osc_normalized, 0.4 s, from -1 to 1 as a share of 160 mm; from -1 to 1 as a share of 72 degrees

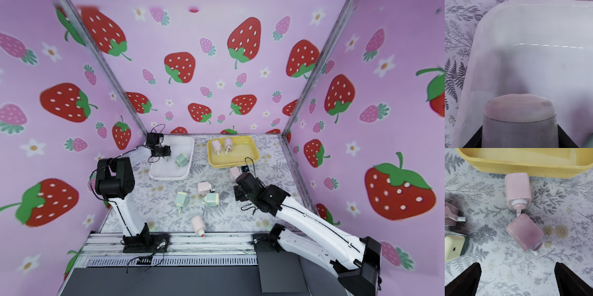R 211 -171 165, 56 11 -82, 19 -98 0, 79. L 519 337 70, 58 4 -82, 7 -100 -1, 55. Camera -53 -57 801, 64 0 -77, -1 -100 0

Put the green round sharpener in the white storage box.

[-0.484, 0.681, -0.007, 0.027, -0.041, 0.159, -0.78, -0.069, -0.008, 0.068, 0.001, 0.019, 0.000, -0.51]
